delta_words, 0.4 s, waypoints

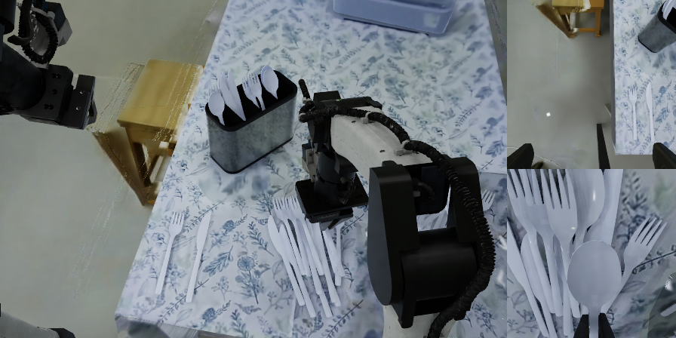R 122 716 463, 0 100 -2, 97 1 24, 8. L -265 475 488, 7 88 47, 98 2 -18, 94. Camera 777, 0 78 63, 100 0 0

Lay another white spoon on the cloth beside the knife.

R left 99 down 2 near 14 cw 14 close 8 L right 0
